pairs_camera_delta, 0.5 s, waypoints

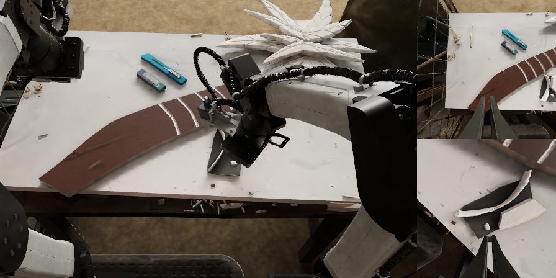R 65 35 757, -15 46 88, 59 -67 45, 8. L -252 -121 653, -1 9 100, 100 3 0, 9. Camera 692, 2 -54 -84

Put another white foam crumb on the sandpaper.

R: position x=-28 y=+0 z=+1 rotation rx=+0.1 ry=-3.9 rz=-5.2 grip=-5 | L: position x=+0 y=+0 z=+0 rotation rx=+0.0 ry=+0.0 rz=+0.1 grip=-1
